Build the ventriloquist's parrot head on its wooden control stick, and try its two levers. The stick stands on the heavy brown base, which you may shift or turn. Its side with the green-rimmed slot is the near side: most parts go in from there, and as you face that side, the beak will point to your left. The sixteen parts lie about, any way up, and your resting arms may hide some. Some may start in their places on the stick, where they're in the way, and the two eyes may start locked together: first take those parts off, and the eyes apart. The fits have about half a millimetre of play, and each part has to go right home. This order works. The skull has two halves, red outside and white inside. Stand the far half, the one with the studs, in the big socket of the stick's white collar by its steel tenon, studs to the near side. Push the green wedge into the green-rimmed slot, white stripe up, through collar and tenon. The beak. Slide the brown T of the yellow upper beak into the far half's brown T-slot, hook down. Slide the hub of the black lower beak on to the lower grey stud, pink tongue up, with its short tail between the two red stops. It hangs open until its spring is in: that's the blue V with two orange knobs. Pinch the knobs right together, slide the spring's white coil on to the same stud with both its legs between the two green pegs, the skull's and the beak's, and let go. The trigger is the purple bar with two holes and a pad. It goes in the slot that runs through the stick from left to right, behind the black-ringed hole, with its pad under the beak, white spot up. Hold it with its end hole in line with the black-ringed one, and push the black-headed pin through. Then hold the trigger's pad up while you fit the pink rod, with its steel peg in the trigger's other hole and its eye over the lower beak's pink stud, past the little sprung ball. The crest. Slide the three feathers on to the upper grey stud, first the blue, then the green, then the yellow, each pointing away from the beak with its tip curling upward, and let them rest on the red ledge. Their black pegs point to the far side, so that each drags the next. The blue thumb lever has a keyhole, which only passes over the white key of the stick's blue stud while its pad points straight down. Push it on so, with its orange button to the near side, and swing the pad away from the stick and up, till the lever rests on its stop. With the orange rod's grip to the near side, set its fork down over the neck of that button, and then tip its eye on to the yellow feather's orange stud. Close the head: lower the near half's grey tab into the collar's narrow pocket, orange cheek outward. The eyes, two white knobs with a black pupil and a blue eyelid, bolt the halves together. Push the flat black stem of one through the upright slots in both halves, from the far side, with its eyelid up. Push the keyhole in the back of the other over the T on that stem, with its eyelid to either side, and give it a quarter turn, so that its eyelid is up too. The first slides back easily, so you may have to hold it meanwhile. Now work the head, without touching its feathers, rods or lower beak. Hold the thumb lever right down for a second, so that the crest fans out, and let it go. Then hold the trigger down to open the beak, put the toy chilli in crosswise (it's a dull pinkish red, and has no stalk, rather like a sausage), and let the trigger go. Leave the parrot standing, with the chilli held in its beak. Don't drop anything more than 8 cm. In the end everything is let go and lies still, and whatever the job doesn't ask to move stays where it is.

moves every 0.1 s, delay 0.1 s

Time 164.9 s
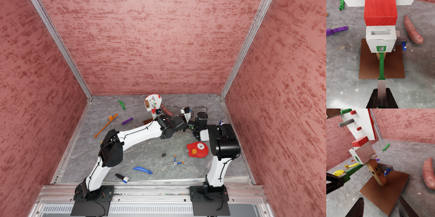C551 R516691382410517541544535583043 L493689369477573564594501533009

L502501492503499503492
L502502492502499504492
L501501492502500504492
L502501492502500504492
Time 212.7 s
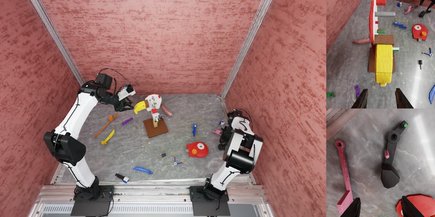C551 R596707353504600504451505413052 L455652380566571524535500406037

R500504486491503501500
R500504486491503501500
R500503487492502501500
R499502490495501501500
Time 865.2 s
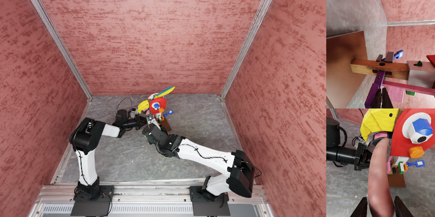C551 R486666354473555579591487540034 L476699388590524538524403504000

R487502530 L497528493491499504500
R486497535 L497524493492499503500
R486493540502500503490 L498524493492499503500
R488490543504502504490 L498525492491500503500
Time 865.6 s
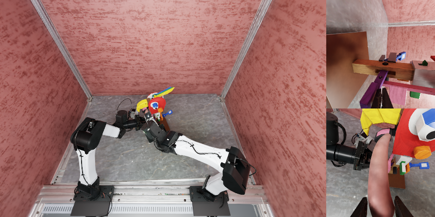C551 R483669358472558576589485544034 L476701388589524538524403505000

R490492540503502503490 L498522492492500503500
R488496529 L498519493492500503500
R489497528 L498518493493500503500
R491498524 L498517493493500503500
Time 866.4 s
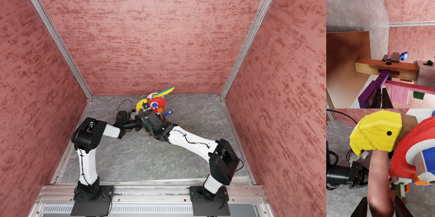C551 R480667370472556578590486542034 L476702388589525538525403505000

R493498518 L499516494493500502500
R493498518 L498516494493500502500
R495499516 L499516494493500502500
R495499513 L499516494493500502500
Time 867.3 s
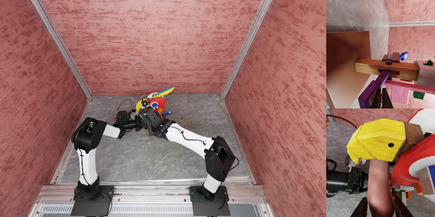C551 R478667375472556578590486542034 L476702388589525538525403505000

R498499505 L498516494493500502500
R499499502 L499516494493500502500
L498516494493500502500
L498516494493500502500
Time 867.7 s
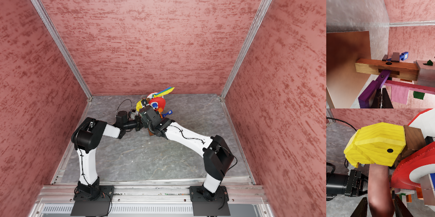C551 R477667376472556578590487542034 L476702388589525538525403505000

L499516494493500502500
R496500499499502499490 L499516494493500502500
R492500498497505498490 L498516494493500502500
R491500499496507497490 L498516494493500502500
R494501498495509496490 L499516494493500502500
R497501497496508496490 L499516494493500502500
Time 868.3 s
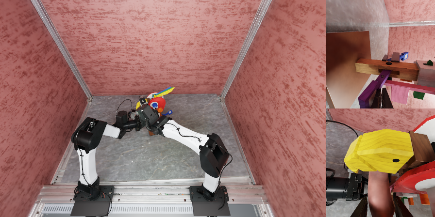C551 R475666378475558578591486539033 L476702388589525538525403505000

R499501498497507497490 L499516494493500502500
R502501499498505498490 L498516494493500502500
R503502502499505498490 L498516494493500502500
R504502502499504498490 L499516494493500502500
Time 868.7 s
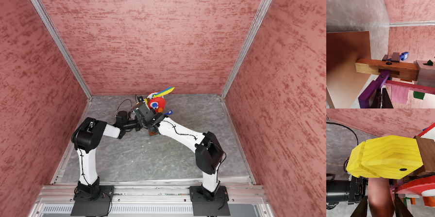C551 R473666379479560577592486536033 L476702388589525538525403505000

R505502501499504498490 L499516494493500502500
R506502500499504498490 L499516494493500502500
R505502498499503498490 L498516494493500502500
R505502498499503498490 L498516494493500502500
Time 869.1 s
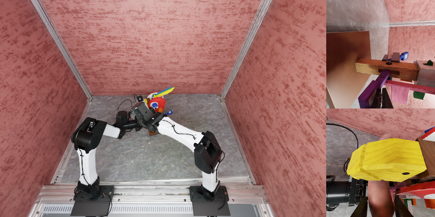C551 R473666380479560577592486536033 L476702388589525538525403505000

R505502498500503498490 L499516494493500502500
R505502498500503498490 L499516494493500502500
R505502498500503498490 L499516494493500502500
R505502499499502498490 L499516494493500502500
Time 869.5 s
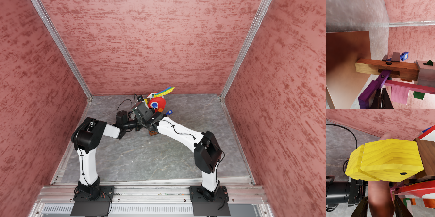C551 R473666380481560577593486534033 L476702388589525538525403505000

R503502499 L498516494493500502500
R502502499 L498516494493500502500
R501503499 L499516494493500502500
R500502499 L499516494493500502500
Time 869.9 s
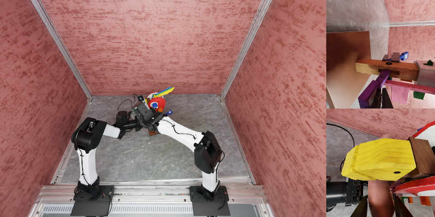C551 R474666380483561577593485533033 L476702388589525538525403505000

R500502499 L499516494493500502500
R500502499 L498516494493500502500
R500502499 L498516494493500502500
L499516494493500502500
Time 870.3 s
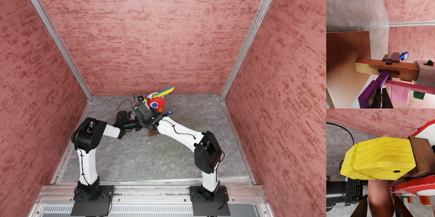C551 R474666380483561577593485533033 L476702388589525538525403505000

L499516494493500502500
L498516494493500502500
L498516494493500502500
L499516494493500502500
L499516494493500502500
R497501498 L497512496494499502500
R495501495 L496508498496499501500
R495500495 L496504499497499501500
R495500495 L496500500498499500500
R496499497 L496497500
R497499499 L496493500499500500500
R498498499 L495490499
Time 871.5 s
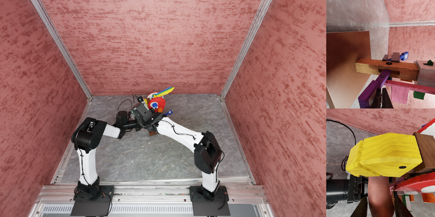C551 R474667378483562577593485533033 L476702388589525538525403505000

R498498500 L494486499
R498497500 L490483497
R498497500 L486481496
R498498500 L478477493
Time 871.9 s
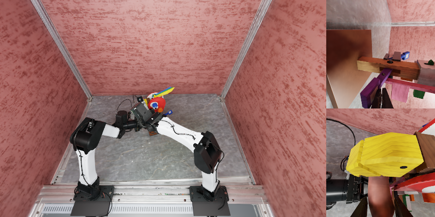C551 R473667378483562577593485533033 L475702387589527537526404509000

L473474492503500499500
L470472491505500498500
L472471492506501498500
L478466494509502497500
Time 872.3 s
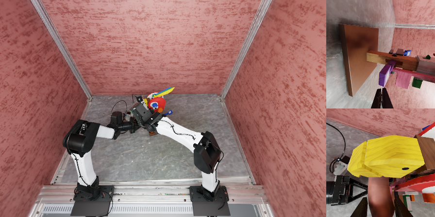C551 R473666378483561577593485533033 L467702384587531538527405515000

L488461499512503497500
L491460500513504496500
L492462501513504496500
L490464501512503496500
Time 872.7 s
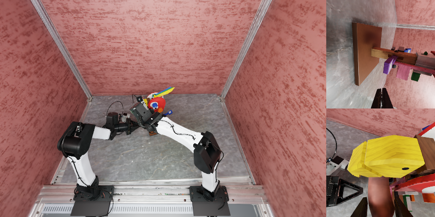C551 R473666378483561577593485533033 L461702381587532537528406518000

L490463501512503497500
L491462501513503497500
L492462502513503497500
L492464502513503497500
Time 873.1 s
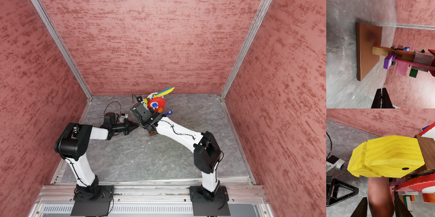C551 R473666378483561577593485533033 L458701379587532537528406518000

L493466502512503497500
L495466503512502497500
L498466504513502496500
L499467505513502496500
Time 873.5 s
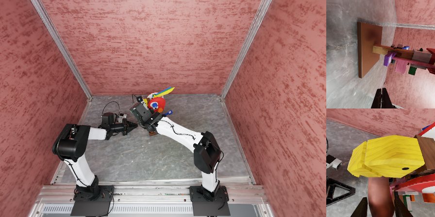C551 R473666378483561577593485533033 L456701378587533536528406518000

L500466506513502496500
L499465508514502496500
L500467508513502497500
L500476507510501498500
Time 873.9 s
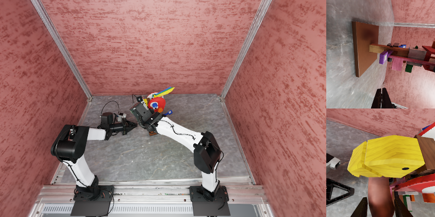C551 R473666378483561577593485533033 L456697378588529537526404514000

L501486505506501499500
L500493505
L500497504
L499499502
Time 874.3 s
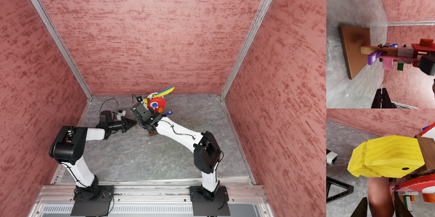C551 R473666378483561577593485533033 L456692379589525538525403507000

L500501501
L500502500
L500502500
L500502500
L500502500
L500502500
L500502500
L500502500
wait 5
R500501500500500500519 L500501500499500500540
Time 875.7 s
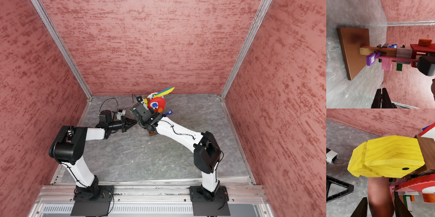C551 R473666378483561577593485533033 L456692380589525538525403506000

R500501499500500500519 L500501501499500500540
R502502499500500499517 L500501501500500500532
R503501499499500498500 L500501500500500500506
R508495490499501497500
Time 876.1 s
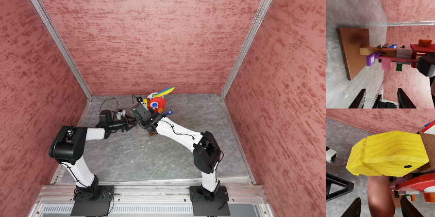C551 R473667378483562577593485533051 L456692380589525538525403506044

R512489480499501495500
R514483473499501496500
R514474467
R512465469
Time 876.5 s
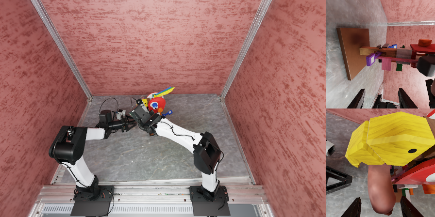C551 R474668374486564575592481533051 L456692380589525538525403506045

R511463473502501503500
R509467478502501503500
R508473484502501503500
R507473487502501503500
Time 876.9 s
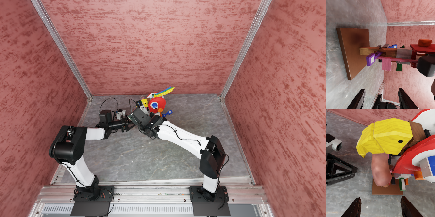C551 R475663368486564576592481534051 L456692380589525538525403506045

R506472488502501504500
R505471487502500504500
R504468487503500505500
R504466488503500506500
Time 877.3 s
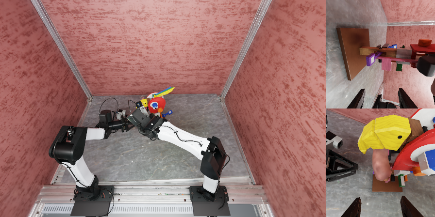C551 R476663366487565575592480533051 L456692380589525538525403506045

R504466488504500506500
R504467489503500506500
R505470491503500505500
R505473493503500504500
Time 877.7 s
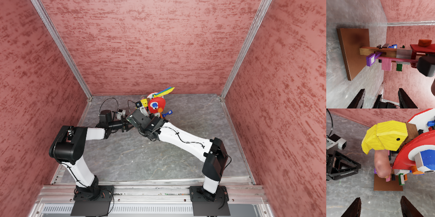C551 R475660363485564576592482534051 L456692380589525538525403506045

R505475494503500504500
R505475494503500504500
R505475494503500504500
R505475494503500504500
R504477495502500504500
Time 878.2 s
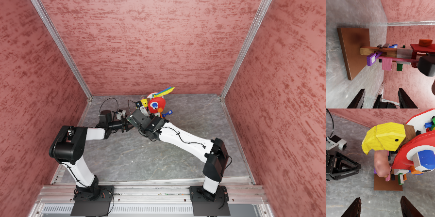C551 R476658363484563576592482534051 L456692380589525538525403506045

R502484497502501503500
R501495499
R500505499
R500507500
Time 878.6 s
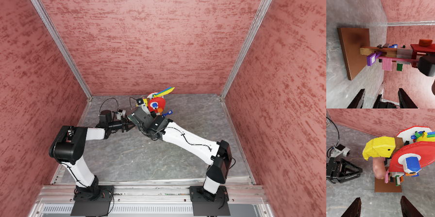C551 R477652362482560578593485533051 L456692380589525538525403506045

R499506501
R499506501
R499506501
R499506501
R499506501
R499506501
R499505501
R499505501
R499505501
R500503500
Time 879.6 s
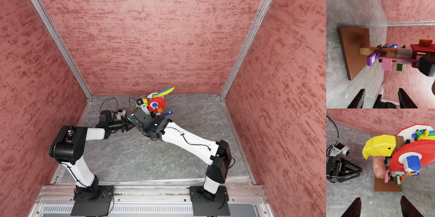C551 R477653362483561578593485533051 L456692380589525538525403506045

hold
hold
hold
hold
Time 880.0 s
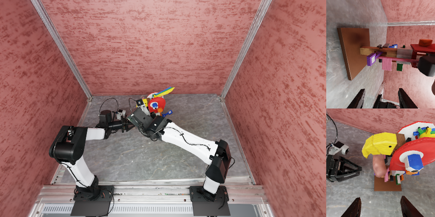C551 R477654362483561577593484533051 L456692380589525538525403506045

hold
hold
hold
hold
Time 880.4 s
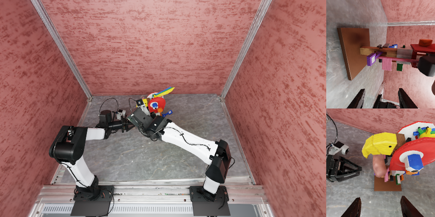C551 R477654362483561577593484533051 L456692380589525538525403506045

hold
hold
hold
hold
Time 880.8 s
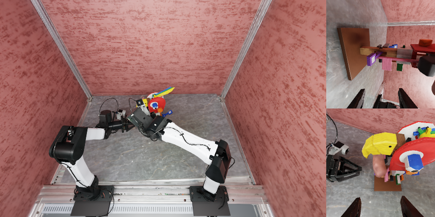C551 R477654362483561577593484533051 L456692380589525538525403506045

hold
hold
hold
hold
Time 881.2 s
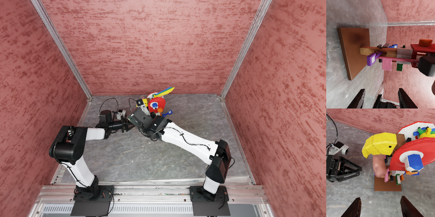C551 R477653362483561577593484533051 L456692380589525538525403506045

done
